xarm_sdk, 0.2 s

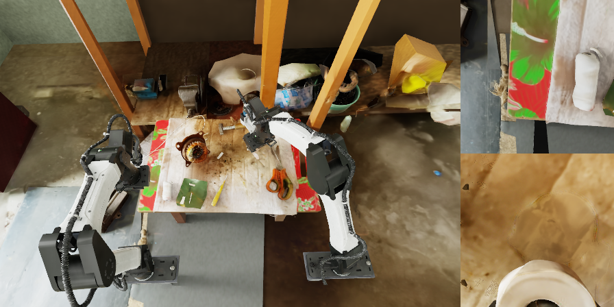R 438 -69 54, 23 14 -96, 51 -86 0, 53. L 246 326 134, 17 1 -99, 6 -100 0, 14. Camera -114 24 916, 51 0 -86, -2 -100 -2
right.set_servo_cartesian([438.3, -68.8, 54.4, -180.0, -15.4, 30.4])
right.set_gripper_position(476)
left.set_servo_cartesian([245.5, 325.6, 134.2, -179.9, -9.8, 3.3])
left.set_gripper_position(124)

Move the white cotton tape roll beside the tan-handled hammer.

right.set_servo_cartesian([459.4, -71.4, 50.4, -179.9, -15.0, 30.5])
right.set_gripper_position(425)
left.set_servo_cartesian([245.5, 325.6, 134.2, -179.9, -9.7, 3.2])
left.set_gripper_position(122)
